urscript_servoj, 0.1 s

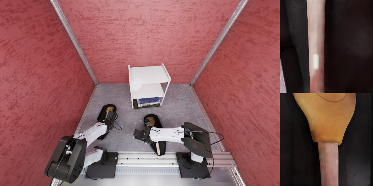R joints 72 109 65 -55 32 58, 172 -59 35, 46 -31 -83, 19 -88 43, 17. L joints -12 74 25 -26 -35 9, 223 358 34, 32 53 -79, -17 -79 -59, 33. Camera -52 59 797, 64 -1 -77, 0 -100 1
servoj([1.2646, 1.9097, 1.1315, -0.9650, 0.5503, 1.0042]) # right
rq_move(208) # right
servoj([-0.2081, 1.2958, 0.4404, -0.4614, -0.6145, 0.1510]) # left
rq_move(162) # left

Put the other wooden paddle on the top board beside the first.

rq_move(255) # right
servoj([-0.1984, 1.2841, 0.4454, -0.4655, -0.6128, 0.1648]) # left
rq_move(156) # left
